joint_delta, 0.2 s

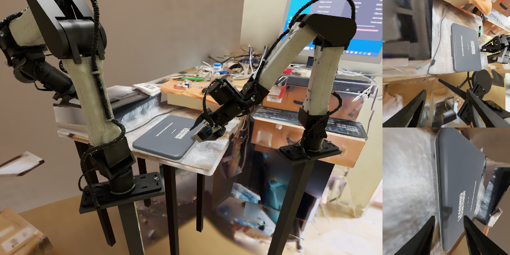R joints 67 94 36 13 7 -76, 167 43 42, 38 61 -70, 48 52 71, 52. L joints 39 96 79 -91 37 83, 247 383 172, 19 -61 -76, -65 -66 37, 72. Camera -446 256 421, 84 -26 -48, -30 -96 0

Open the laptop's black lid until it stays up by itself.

R497508507503499499499 L500500500500500500501
